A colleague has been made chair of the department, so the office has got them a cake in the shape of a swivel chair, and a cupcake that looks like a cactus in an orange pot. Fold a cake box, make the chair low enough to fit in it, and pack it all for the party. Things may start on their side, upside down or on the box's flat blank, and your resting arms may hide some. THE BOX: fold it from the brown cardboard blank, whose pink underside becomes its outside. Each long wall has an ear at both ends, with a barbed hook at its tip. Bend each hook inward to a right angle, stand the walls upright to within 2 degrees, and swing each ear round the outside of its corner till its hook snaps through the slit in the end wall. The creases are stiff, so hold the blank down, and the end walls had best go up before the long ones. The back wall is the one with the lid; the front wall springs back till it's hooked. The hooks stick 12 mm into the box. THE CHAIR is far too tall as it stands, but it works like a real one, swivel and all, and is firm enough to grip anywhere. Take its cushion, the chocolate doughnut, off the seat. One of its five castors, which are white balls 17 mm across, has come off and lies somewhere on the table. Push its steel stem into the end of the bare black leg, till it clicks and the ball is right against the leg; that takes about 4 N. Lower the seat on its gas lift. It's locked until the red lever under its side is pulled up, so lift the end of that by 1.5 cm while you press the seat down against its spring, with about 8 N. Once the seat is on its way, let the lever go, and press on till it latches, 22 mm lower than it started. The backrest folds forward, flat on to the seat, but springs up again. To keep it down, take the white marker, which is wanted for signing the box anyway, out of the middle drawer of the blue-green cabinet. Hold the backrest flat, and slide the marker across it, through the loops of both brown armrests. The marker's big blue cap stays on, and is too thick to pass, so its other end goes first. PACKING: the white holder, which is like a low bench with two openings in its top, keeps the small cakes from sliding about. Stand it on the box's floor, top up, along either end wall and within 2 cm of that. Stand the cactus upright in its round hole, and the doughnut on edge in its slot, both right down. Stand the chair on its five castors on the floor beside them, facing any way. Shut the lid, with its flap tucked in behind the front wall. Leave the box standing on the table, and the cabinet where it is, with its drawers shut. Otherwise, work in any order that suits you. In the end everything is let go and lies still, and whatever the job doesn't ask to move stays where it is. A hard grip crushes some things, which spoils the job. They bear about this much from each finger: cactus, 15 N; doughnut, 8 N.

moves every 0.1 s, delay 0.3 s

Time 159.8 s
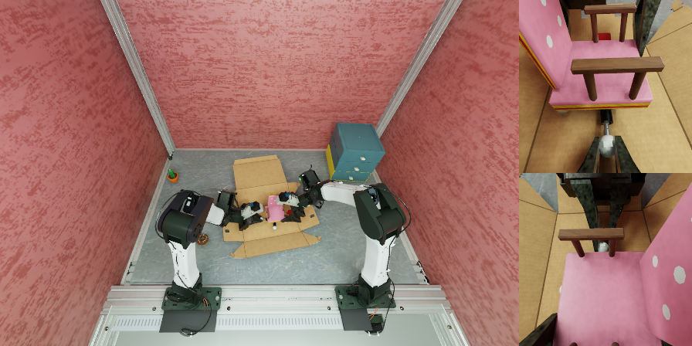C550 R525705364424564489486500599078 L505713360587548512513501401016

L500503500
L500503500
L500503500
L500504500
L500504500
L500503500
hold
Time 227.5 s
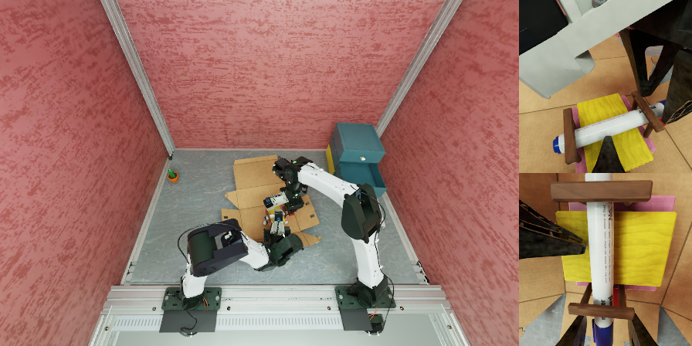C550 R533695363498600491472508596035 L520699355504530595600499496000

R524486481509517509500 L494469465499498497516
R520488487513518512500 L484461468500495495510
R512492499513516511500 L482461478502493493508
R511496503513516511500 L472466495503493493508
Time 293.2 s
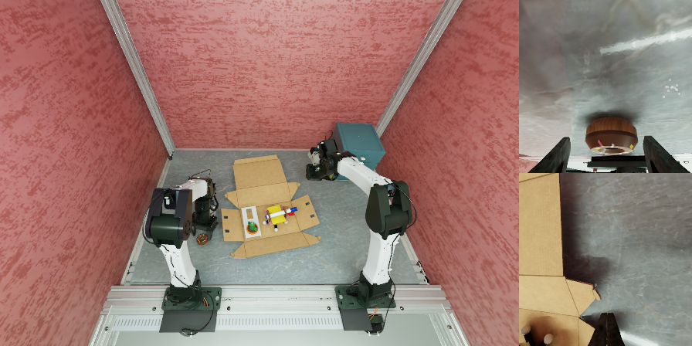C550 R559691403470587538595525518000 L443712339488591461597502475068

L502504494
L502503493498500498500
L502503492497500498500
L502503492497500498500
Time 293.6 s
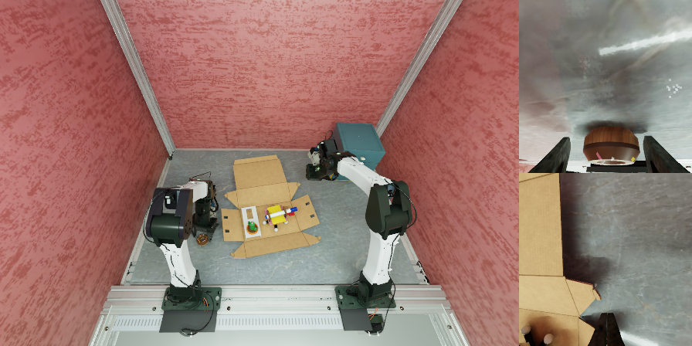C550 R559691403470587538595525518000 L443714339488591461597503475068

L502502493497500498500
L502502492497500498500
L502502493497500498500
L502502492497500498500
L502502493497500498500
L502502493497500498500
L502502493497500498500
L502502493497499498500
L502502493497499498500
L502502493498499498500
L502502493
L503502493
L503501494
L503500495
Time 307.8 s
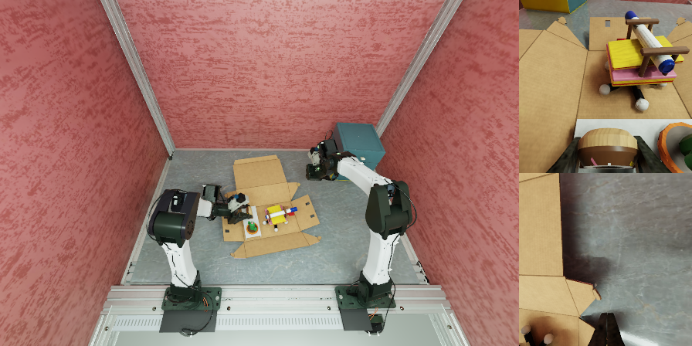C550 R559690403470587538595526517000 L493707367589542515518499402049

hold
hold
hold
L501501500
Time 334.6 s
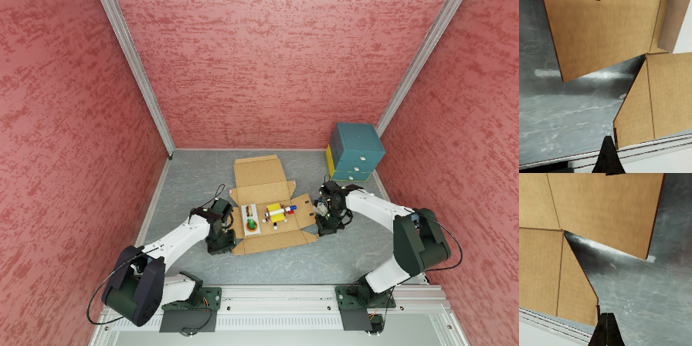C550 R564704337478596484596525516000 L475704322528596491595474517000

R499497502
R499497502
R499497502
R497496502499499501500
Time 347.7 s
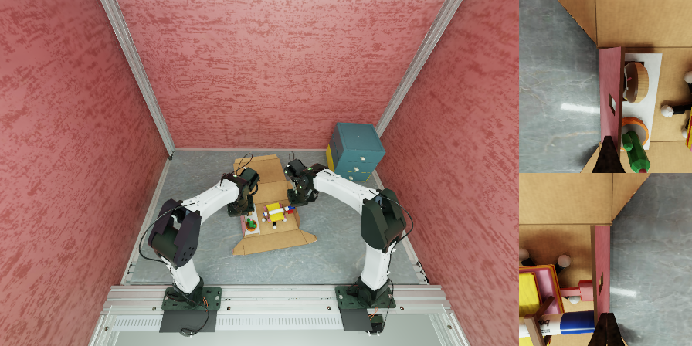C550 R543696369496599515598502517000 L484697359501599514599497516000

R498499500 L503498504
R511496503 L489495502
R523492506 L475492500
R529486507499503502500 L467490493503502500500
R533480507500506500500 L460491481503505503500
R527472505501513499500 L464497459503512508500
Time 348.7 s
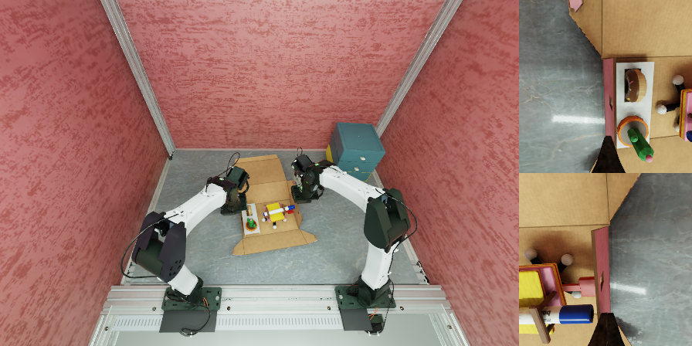C550 R544692370487599511599512512000 L480692358510596524599487511000

R517491497499514493500 L471511458504512515500
R516491499500514494500 L470509456505513516500
R515492500500515494500 L469510456507514517500
R516494501500513493500 L469514459505512517500
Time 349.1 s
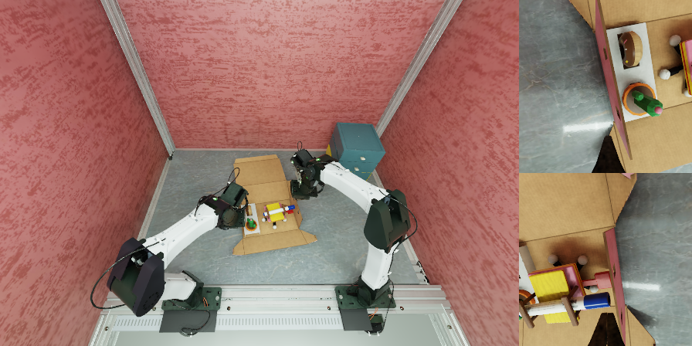C550 R541686370485598512599516499000 L479691345513594532599489493000

R512494502500516494500 L469513465504510517500
R508496502499519494500 L469514471503508518500
R503499501498524495500 L470517468503509519500
R499502501497527495500 L470517466503510519500
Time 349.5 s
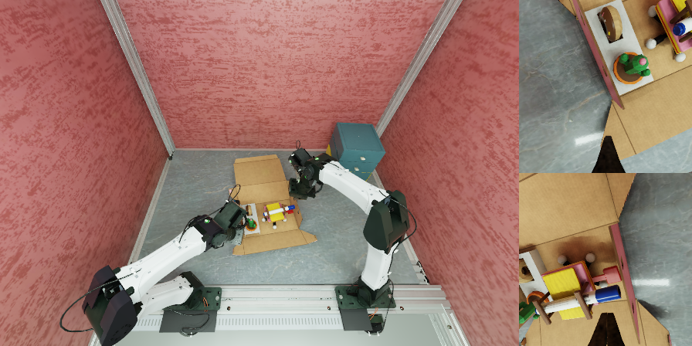C550 R539684369484598512598517491000 L479690335516591539597492477000

R498506501496529495500 L471516467505511520500
R498506502496530496500 L472517468506511521500
R499506503497531496500 L474517470507512523500
R500506504497531496500 L474517474508512524500
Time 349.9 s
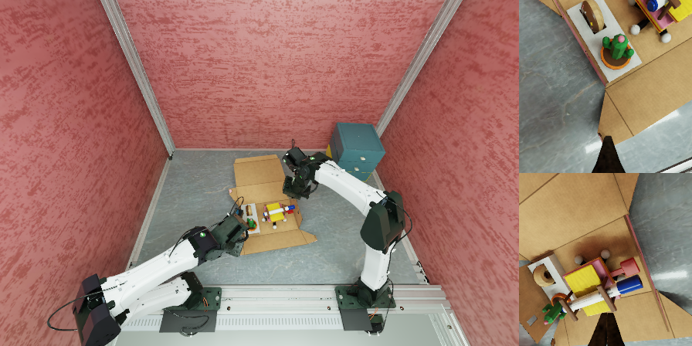C550 R532681368481597513594522472000 L480690327520588544592498462000

R501506505497530495500 L475515478510513524500
R502508506498529495500 L476514482512513524500
R506510507498526494500 L477513485514514523500
R509511507499524494500 L479512488516514523500
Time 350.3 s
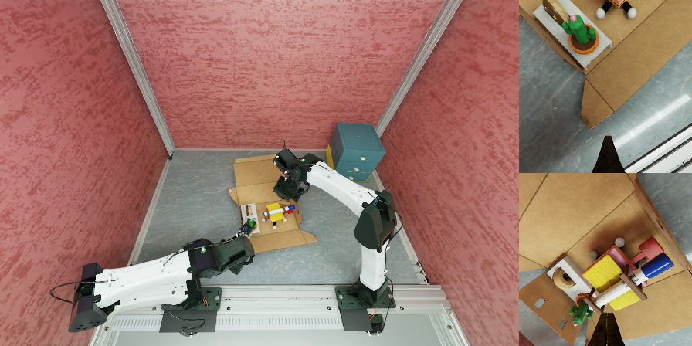C550 R525681367479597512585524453000 L484690317523586545583506445000

R510511510500523494500 L480511492517514522500
R510511511500522494500 L481510495517514521500
R508517512500525495500 L483508502517513520500
R507523513500527495500 L486507507517512519500
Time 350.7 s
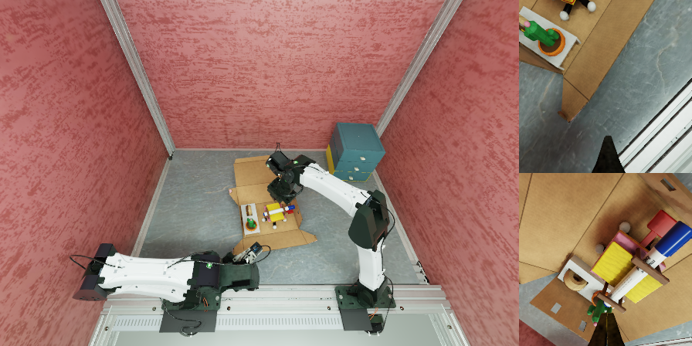C550 R518683365478597511570523433000 L488691306527585546565519426000

R511520512501522494500 L495512518517514520500
R517518512502516492500 L505517526517517521500
R522514512502510491500 L510521535515516521500
R524513512503508490500 L509524541513514520500
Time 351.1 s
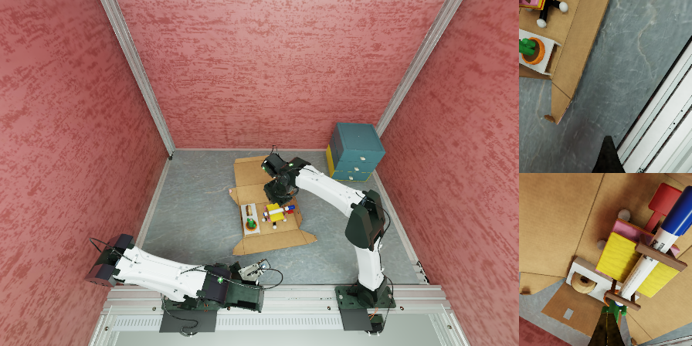C550 R515684365477597511558523421000 L490694300525584547551530419000

R525513511503506490500 L507524541511512519500
R525513511503505489500 L500520531509510517500
R525512511503505489500 L497521525507510516500
R525511511503505489500 L494519522506508515500
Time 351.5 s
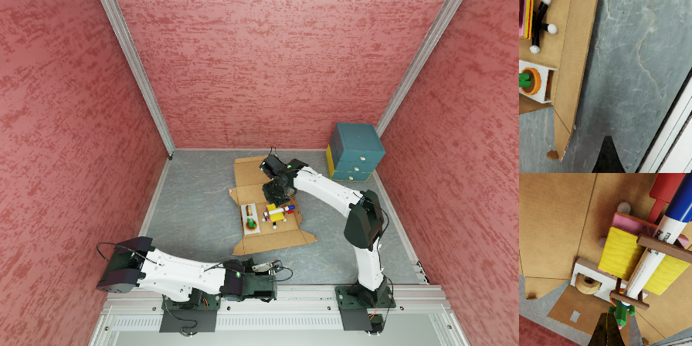C550 R513686365476596512549523416000 L499700308521583551534543416000

R525511511503504489500 L492519522505506515500
R525511511503504489500 L489518520504505515500
R525511511503504489500 L489514517504504513500
R525511511503504489500 L487510513504503512500
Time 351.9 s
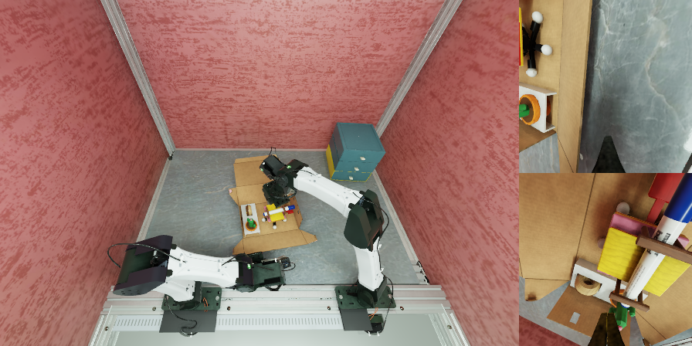C550 R513686365476596512549523416000 L505706314520583552524548415000

R525511511503504489500 L484510510503502511500
R525511511503504489500 L480511508503500511500
R525511511503504489500 L478513508503499511500
R525511511503504489500 L476515507503499511500
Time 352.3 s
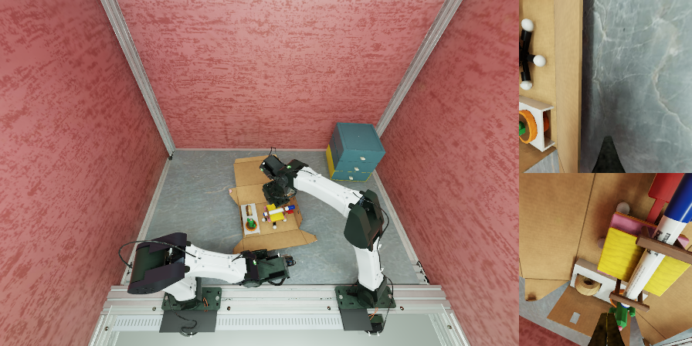C550 R513686365476596512549523416000 L507709317519583552519549415000

R524510510503504489500 L475516507503499511500
R522509508503503490500 L472515507503499512500
R517506507502503492500 L469514506503498513500
R513504505502502494500 L468513506502498513500
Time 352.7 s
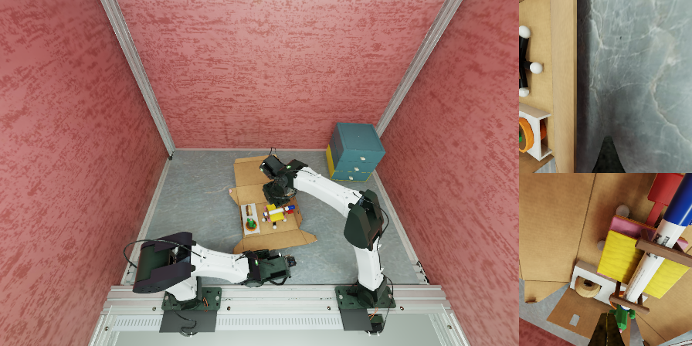C550 R514687365478597513549522416000 L510711318521583552519549415000

R512502505502502495500 L468512505502498513500
R511502505503502495500 L468512505502498513500
R511502505503501495500 L467512505503499513500
R511502505503501495500 L467512505503498513500
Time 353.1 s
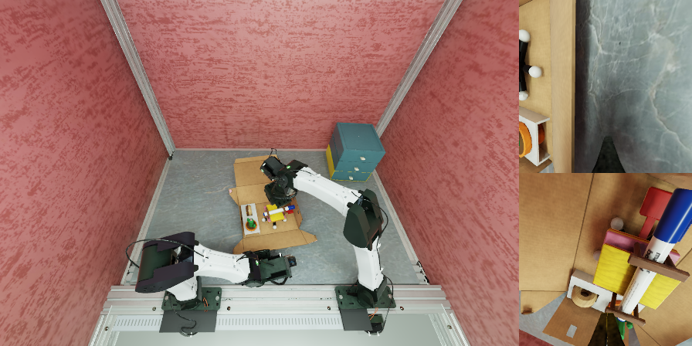C550 R516688366481597513548521415000 L510711318522582552519549415000

R510500506503501496500 L467512505502498514500
R510500506503501496500 L468511505502498514500
R510500506503501496500 L468511505502498514500
R510500506503501496500 L468511505503498513500
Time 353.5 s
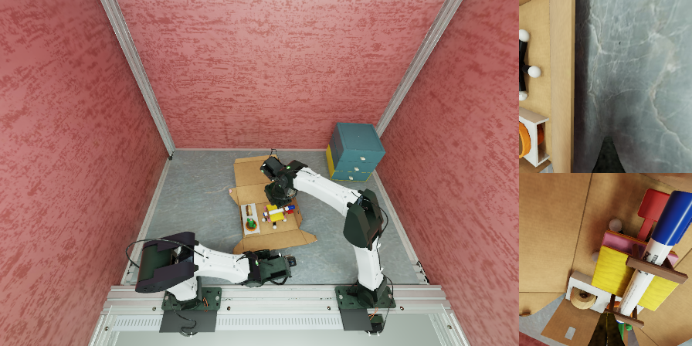C550 R516689366482598513548520415000 L510712318522582552519549415000

R510500506503501496500 L468510505503498513500
R509500506503501496500 L468510505503498513500
R508500505502501497500 L468510506503498513500
R506499503502501497500 L467510506503498513500
R505499502 L468510506503498513500
R504499501 L468510505503498513500
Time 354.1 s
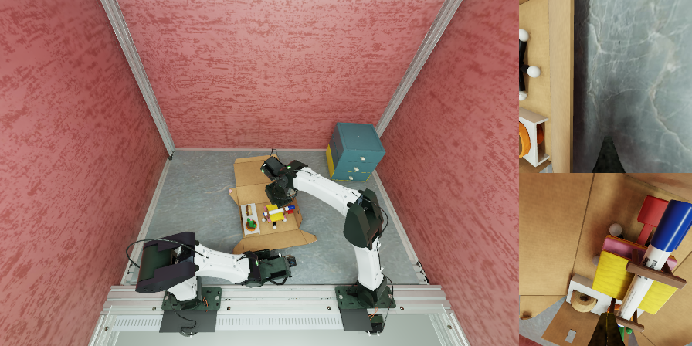C550 R517689367484598514548520415000 L510712318522582552519549415000

R503499501 L468510505503498513500
R503499501 L468510505503498513500
R503499500 L467510506503498513500
R503499500 L467510506503498513500
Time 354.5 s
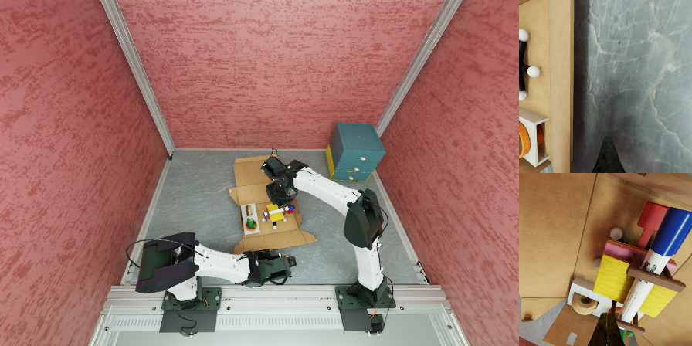C550 R518689367484598515548520415000 L510712318522582552519549415000

R503499500 L470509506503498513500
R503499500 L474506506503499511500
R503499500 L474506506503499511500
R502499500 L474506505503499511500
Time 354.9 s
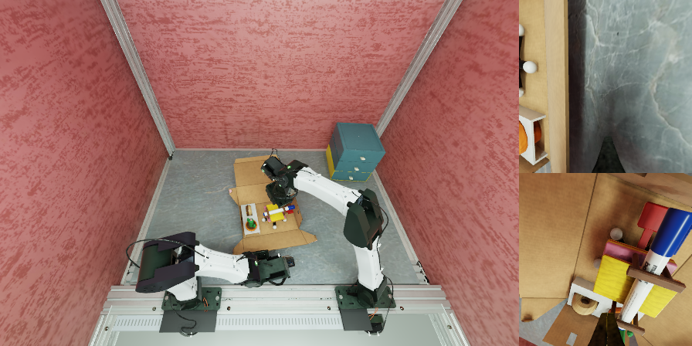C550 R518689367485598515548521415000 L509713318520583552518549415000

L475506505503498511500
L475506505503498511500
L475506505503498511500
L475506505503498511500
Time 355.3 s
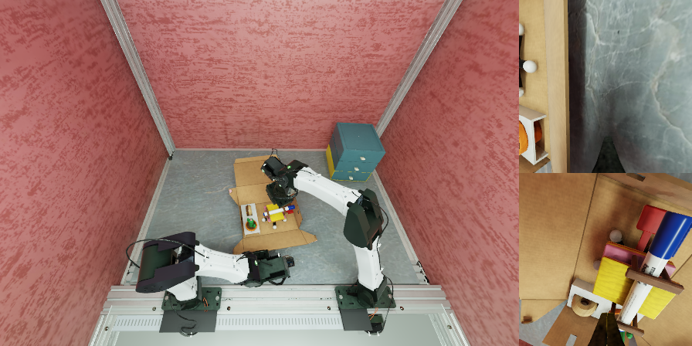C550 R518689367486598515548520415000 L509713318520583552518549415000

R501505501 L475506505503498511500
R501511502 L477506504502499510500
R501517502 L482504503501499508500
R499519504 L489502501501500505500
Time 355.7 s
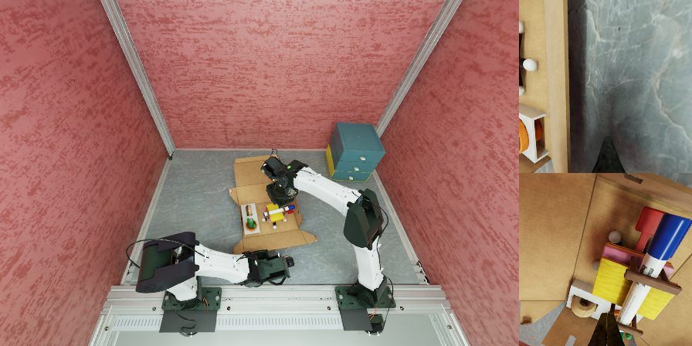C550 R519689367486598515548520415000 L508713318519583553518550415000

R497519506502500502500 L494500502
R496518507502500503500 L495499503
R498517505501500502500 L495499503
R500515503500500500500 L496498504
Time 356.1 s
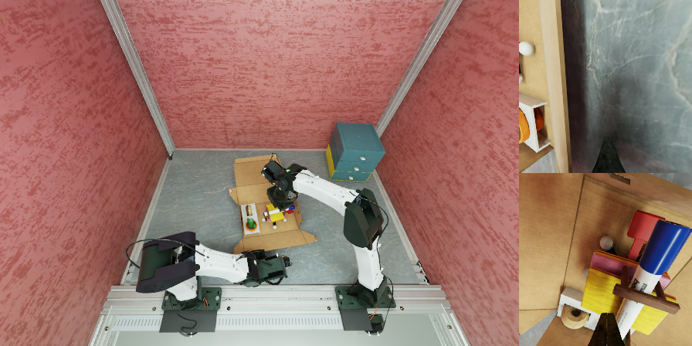C550 R520694366488598513548518414000 L503714319513583554515552416000

R501515501498500499500 L496498503
R502515499497500498500 L497497503
R503517497496500497500 L497496503
R505519495496500497500 L498496503
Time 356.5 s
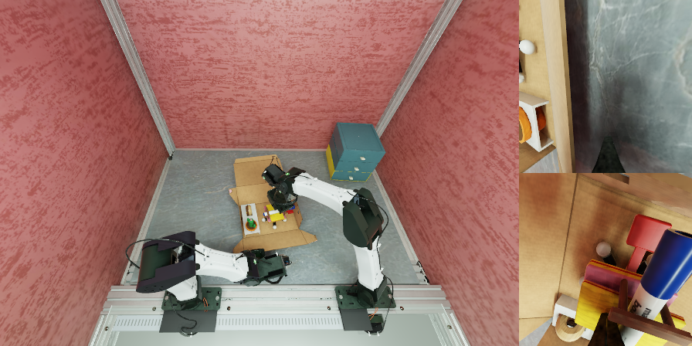C550 R520699366488598514548518414000 L503714320512583554515553416000

R507523494495500496500 L498495503
R508526492493500495500 L499495503
R510529490492500494500 L499494503
R511532489492500493500 L500494503
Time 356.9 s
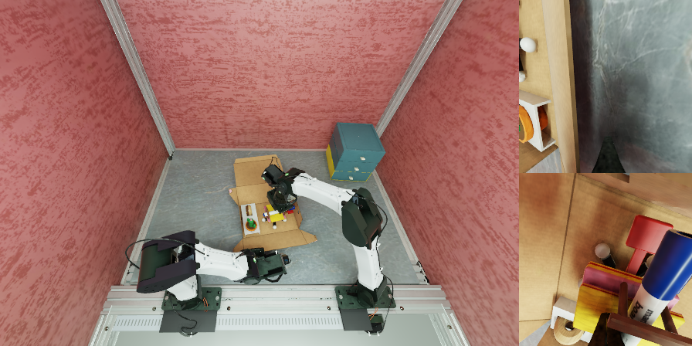C550 R520699366488598513548517414000 L502714321511583554514553416000

R512535487491500492500 L500489505498501498500
R514539486489500491500 L500484507496501498500
R514539486490500491500 L500479508493502497500
R514538486490500491500 L502477508491502497500
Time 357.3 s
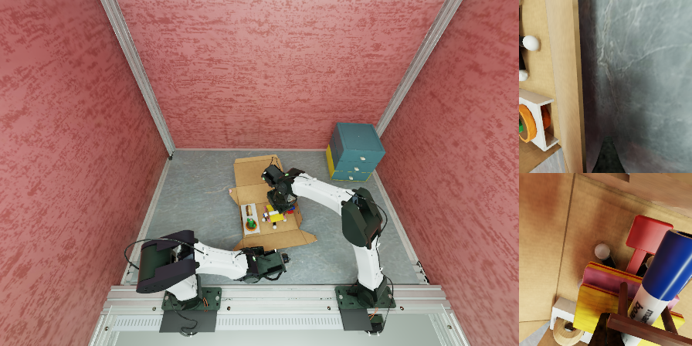C550 R520700366488598513548517414000 L501714323510583555514553417000

R514538486490500491500 L503478509489503497500
R514538486490500491500 L503480508488503497500
R514538486490500491500 L503481508488504497500
R514538486490500491500 L503481508487504496500
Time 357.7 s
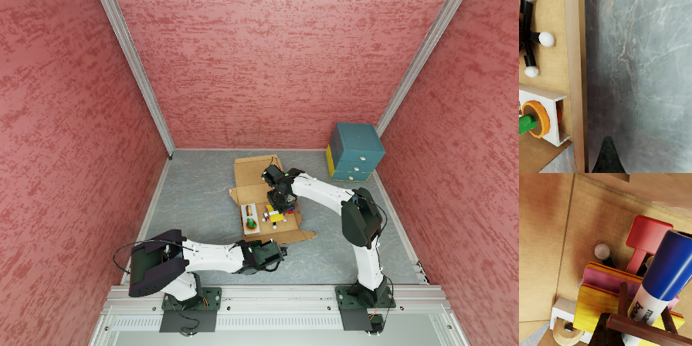C550 R520700366488598513548517414000 L500709326511586550517548414000

R514538486490500491500 L503482508487504496500
R514538486490500491500 L503483509487505496500
R514538486490500491500 L503485509487505496500
R514538486490500491500 L503487509487505496500
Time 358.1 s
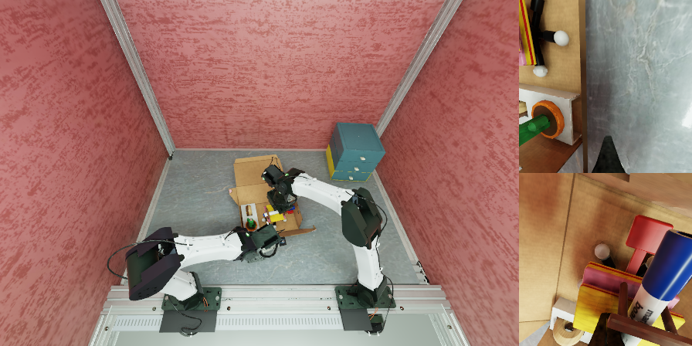C550 R520700366488598513548517414000 L499705330511591540519537409000

R514538486490500491500 L503491508487505496500
R514538486490500491500 L504493507489505496500
R514538486490500491500 L504494505490505497500
R514538486490500491500 L505495502493505497500
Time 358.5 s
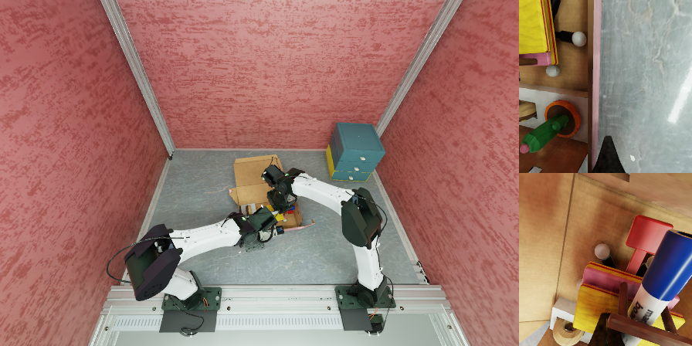C550 R520700366488598513548517414000 L499701335514595529520526406000

R514538486490500491500 L505495502495504497500
R514538486490500491500 L504495503496504497500
R514538486490500491500 L504494506496503497500
R514538486490500491500 L504494508496503497500
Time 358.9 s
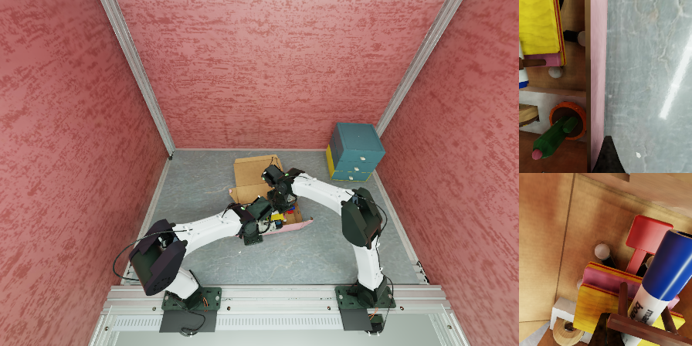C550 R520700366488598513548517414000 L498701338515596522519519404000

R514538486490500491500 L505494506497502497500
R514538486490500491500 L505494504498502497500
R514538486490500491500 L506495501499502498500
R514538486490500491500 L506495501499502498500
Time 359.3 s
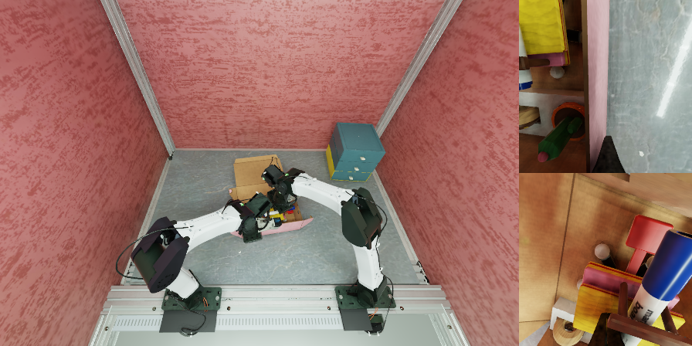C550 R520700366488598513548517414000 L497700340515597518518515403000

R514538486490500491500 L506495501499502497500
R514538486490500491500 L506495501499502497500
R514538486490500491500 L506495501499502497500
R514538486490500491500 L506495501499502497500
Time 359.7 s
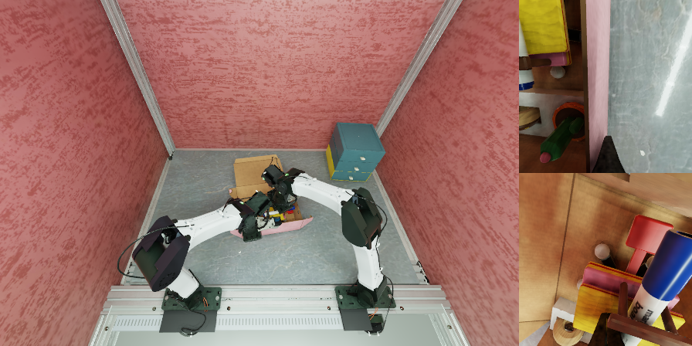C550 R520700366488598513548517414000 L497700340515597517518515403000

R514538486490500491500 L506494502500502497500
R514538486490500491500 L506494501499502497500
R514538486490500491500 L506495501499501497500
R514538486490500491500 L506494502499501497500
R514538486490500491500 L506495502499501497500
R514538486490500491500 L506495502499501497500
R514538486490500491500 L506494502500501497500
R514538486490500491500 L506494502500501497500
R514538486490500491500 L506495502500501497500
R514538486490500491500 L506495502500501497500
R514538486490500491500 L506495502500501497500
R514538486490500491500 L506495502500501497500
R514538486490500491500 L506494502500501497500
R514538486490500491500 L506495502500501497500
R514538486490500491500 L506495501
R514538486490500491500 L504497501
R514538486490500491500 L504497501
R514538486490500491500 L504497501
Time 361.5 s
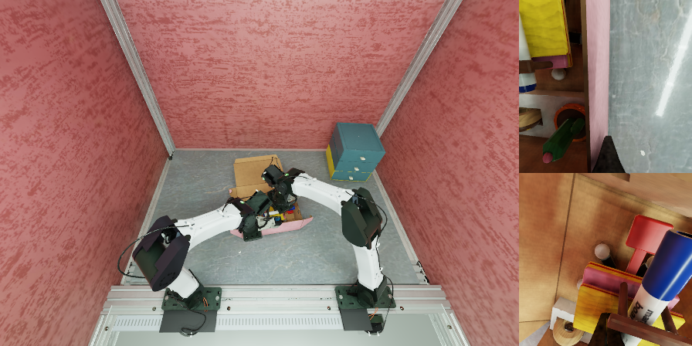C550 R520700366488598513548517414000 L498700340516597517517514403000

R514538486490500491500 L507496489
R514538486490500491500 L509495478
R514538486490500491500 L508489468500501497500
R514538486490500491500 L503483462499500496500
R514538486490500491500 L492467462499499493500
R514538486490500491500 L485454462499498490500
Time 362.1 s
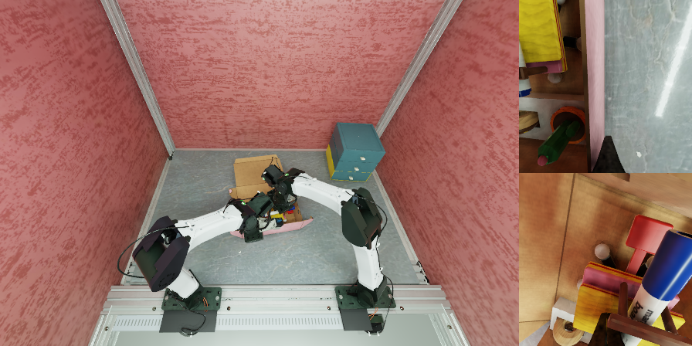C550 R520700366488598513548517414000 L500699338517597517516514402000

R514538486490500491500 L478453471498499488500
R514538486490500491500 L476458478496500487500
R514538486490500491500 L477475498495501488500
R514538486490500491500 L478485515496503488500
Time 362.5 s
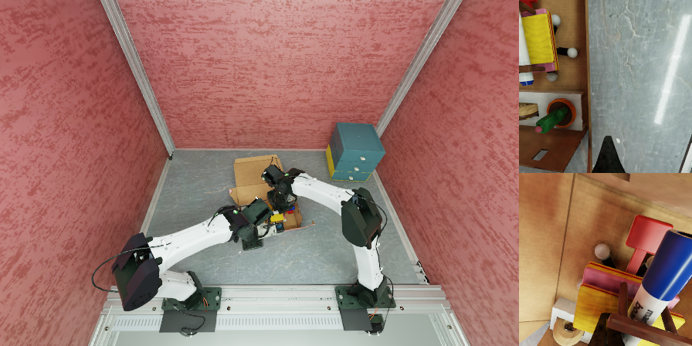C550 R520700366488598513548517414000 L499688329526594521516517403000

R514538486490500491500 L486491520497505488500
R514538486490500491500 L491492523499508487500
R514538486490500491500 L495493526501510485500
R514538486490500491500 L496493532502510484500
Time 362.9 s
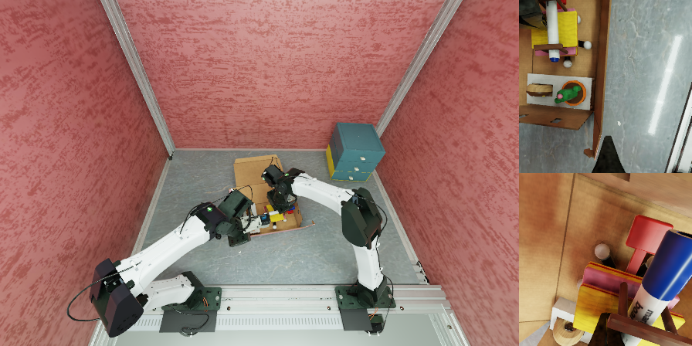C550 R520700366488598513548517414000 L490680331535591521525512404000

R514538486490500491500 L502491524503509486500
R514538486490500491500 L504488525504510485500
R514538486490500491500 L503487527504510484500
R514538486490500491500 L495489536504508483500
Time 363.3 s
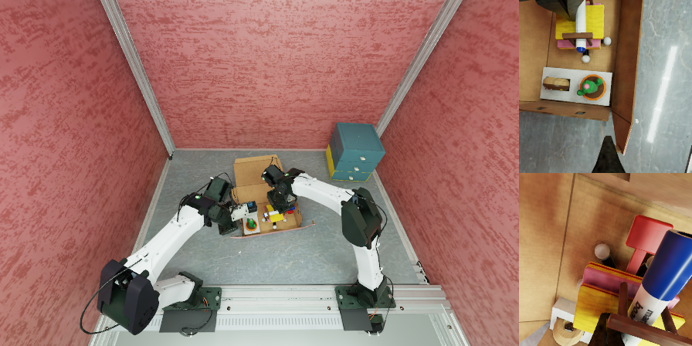C550 R520700366488598513548517414000 L483681341544588518526507404000

R514538486490500491500 L499490526504508486500
R514538486490500491500 L501490524504509485500
R514538486490500491500 L501488527504509484500
R514538486490500491500 L496488535504507483500
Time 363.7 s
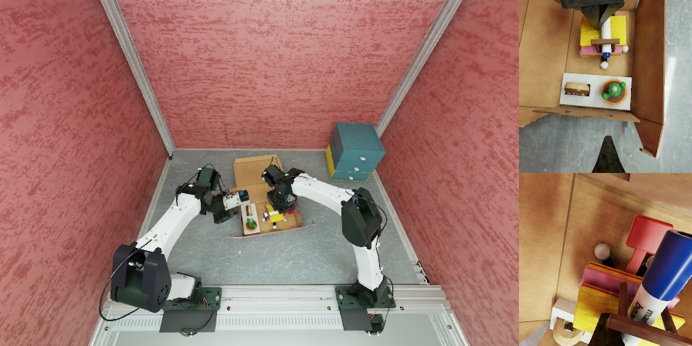C550 R520700366488598513548517414000 L479681352553583518525505403000

R514538486490500491500 L498490525503506486500
R514538486490500491500 L500489522503506485500
R514538486490500491500 L499488525503506484500
R514538486490500491500 L495489534502506483500
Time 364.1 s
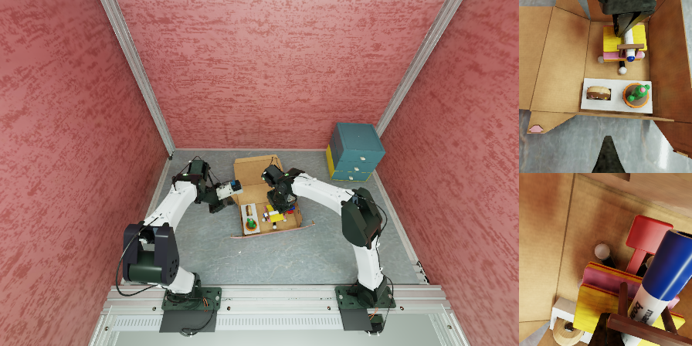C550 R520700366488598513548517414000 L475680363562577518523504403000

R514538486490500491500 L497491523501505486500
R514538486490500491500 L498491520501505485500
R514538486490500491500 L498489521501505484500
R514538486490500491500 L494488531501505482500
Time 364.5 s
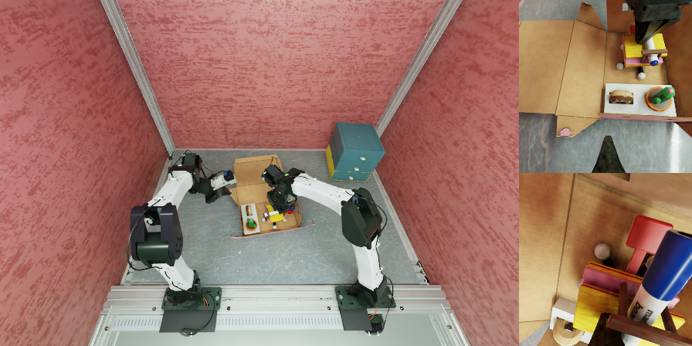C550 R520700366488598513548517414000 L471680374569569519522505403000

R514538486490500491500 L496491521500504485500
R514538486490500491500 L498494518499504484500
R514538486490500491500 L500496519499505483500
R514538486490500491500 L499497525499504483500
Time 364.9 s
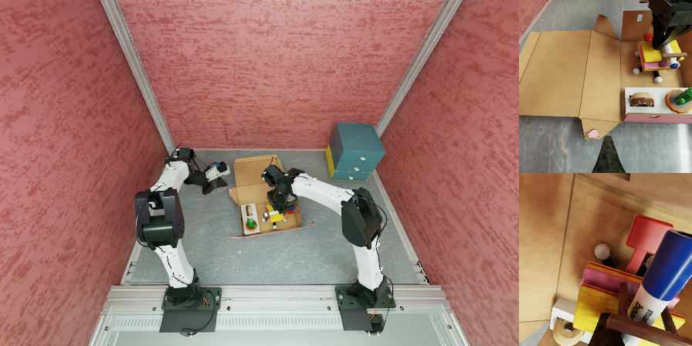C550 R520700366488598513548517414000 L468679383575563519521505402000

R514538486490500491500 L502510523498503484500
R514538486490500491500 L506518518498503485500
R514538486490500491500 L511519514498503486500
R514538486490500491500 L513523515500503487500
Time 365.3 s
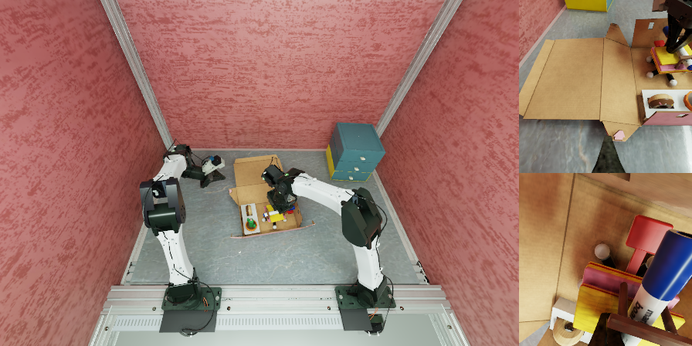C550 R520700366488598513548517414000 L465681393582555518519505402000

R514538486490500491500 L514526515501502488500
R514538486490500491500 L516528516502502489500
R514538486490500491500 L515518511502502491500
R514538486490500491500 L514516510501502491500
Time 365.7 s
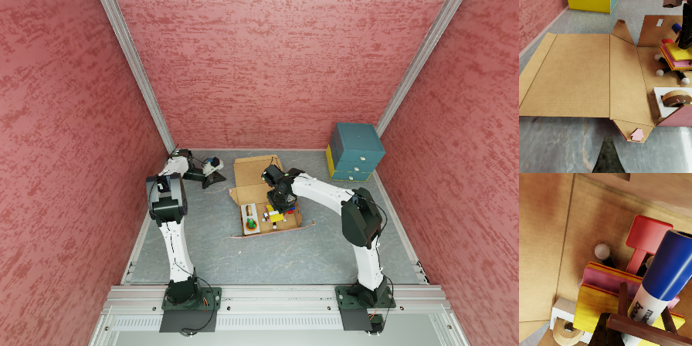C550 R520700366488598513548517414000 L464690399586549516519500402000

R514538486490500491500 L513513509501501491500
R514538486490500491500 L513514508500501491500
R514538486490500491500 L513515506499501491500
R514538486490500491500 L512511504498501492500
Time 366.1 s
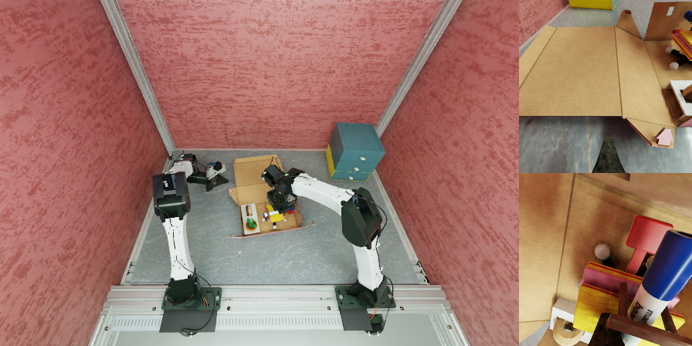C550 R520700366488598513548517414000 L466700404588545516517502402000

R514538486490500491500 L511508503498501492500
R514538486490500491500 L510503502498502493500
R514538486490500491500 L510501500499502493500
R514538486490500491500 L510502499499502493500
